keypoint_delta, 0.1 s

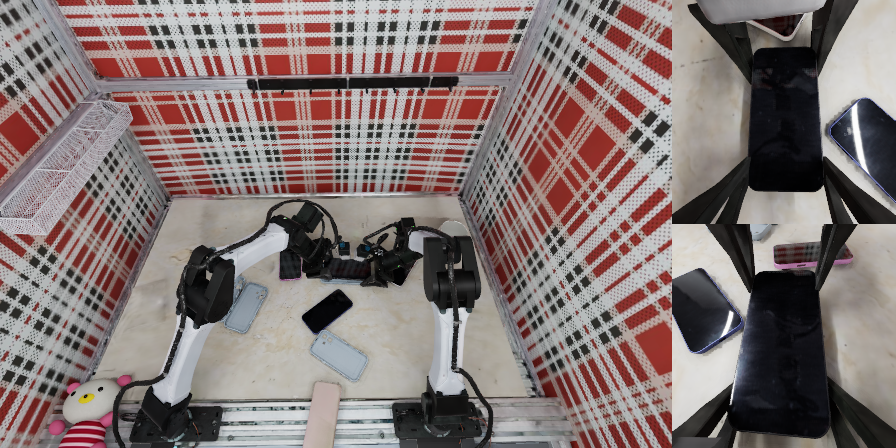R 86 868 520, -76 65 -1, -2 -1 100, 75. L -22 836 521, 52 85 2, -6 6 -100, 71. Camera 881, 0 77 64, 100 0 0

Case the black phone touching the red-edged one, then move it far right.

R500500500499498506500498497 L496492499483509513481511490
